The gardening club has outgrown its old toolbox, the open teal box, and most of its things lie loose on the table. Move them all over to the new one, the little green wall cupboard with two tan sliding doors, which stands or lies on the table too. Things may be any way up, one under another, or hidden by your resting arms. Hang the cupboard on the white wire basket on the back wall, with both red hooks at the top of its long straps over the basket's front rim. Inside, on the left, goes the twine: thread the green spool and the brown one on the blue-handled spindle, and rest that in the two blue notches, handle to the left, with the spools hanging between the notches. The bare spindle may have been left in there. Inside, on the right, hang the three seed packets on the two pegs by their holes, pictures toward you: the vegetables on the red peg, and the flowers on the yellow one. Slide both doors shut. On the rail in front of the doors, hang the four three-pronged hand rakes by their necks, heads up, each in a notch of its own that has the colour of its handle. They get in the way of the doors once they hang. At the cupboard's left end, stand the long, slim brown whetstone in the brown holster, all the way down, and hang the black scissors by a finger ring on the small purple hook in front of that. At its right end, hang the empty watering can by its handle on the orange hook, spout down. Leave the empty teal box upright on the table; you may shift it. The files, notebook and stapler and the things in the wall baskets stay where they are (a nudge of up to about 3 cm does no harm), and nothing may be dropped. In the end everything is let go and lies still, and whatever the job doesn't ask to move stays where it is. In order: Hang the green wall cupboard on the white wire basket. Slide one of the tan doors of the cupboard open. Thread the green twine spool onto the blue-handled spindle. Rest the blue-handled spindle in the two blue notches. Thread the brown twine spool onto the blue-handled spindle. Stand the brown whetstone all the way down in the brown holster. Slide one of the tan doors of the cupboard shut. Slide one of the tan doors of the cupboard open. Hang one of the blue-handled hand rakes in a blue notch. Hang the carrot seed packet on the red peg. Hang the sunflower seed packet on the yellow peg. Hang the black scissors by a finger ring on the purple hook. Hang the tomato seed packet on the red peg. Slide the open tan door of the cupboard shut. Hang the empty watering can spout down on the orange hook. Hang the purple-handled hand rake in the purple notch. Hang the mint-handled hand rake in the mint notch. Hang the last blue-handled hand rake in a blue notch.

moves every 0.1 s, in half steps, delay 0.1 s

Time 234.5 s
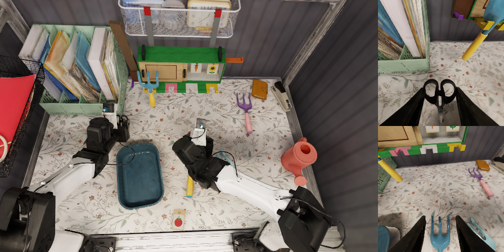C562 R515685342505553585600503491051 L442693360512552585599492491057

R489518407465500511500 L511426537554484486490
R490518405464500513500 L509432536552484485490
R489516407465500511500 L508434532550484484490
R490516405464500513500 L509432530553484483490
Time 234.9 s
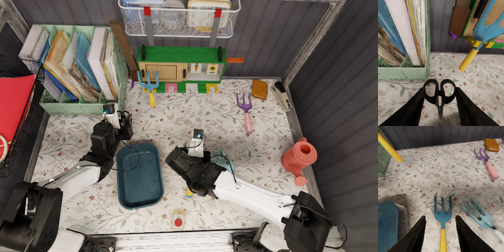C562 R512690327502569572600506493051 L444689363508536593599488495057

R488516404462500512500 L508430527553482483490
R489516407465500511500 L507430525553484483490
R488516404463500511500 L506428526553484483490
R488516404463500511500 L504428528553484483490
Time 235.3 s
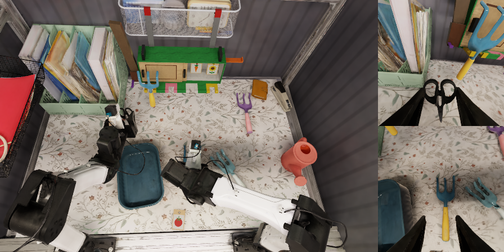C562 R509695314498581559599508493051 L447687366504521598599484499057

R489514407463500511500 L504430528551484482490
R487514406463500511500 L501428533548486483490
R486516403463498511500 L499420539546488484490
R487516406463498511500 L498418540543490485490
